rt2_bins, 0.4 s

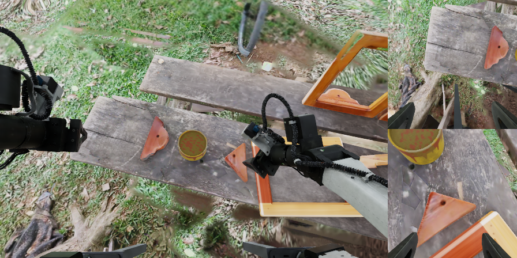R 302 -186 81, 33 46 -82, 79 -62 -3, 75. L 300 304 255, 39 0 -92, -8 -100 -3, 93. Camera 93 2 699, 43 -1 -90, -2 -100 0

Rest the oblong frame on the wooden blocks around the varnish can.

0 150 45 127 102 144 187 53 128 128 128 128 128 128 1
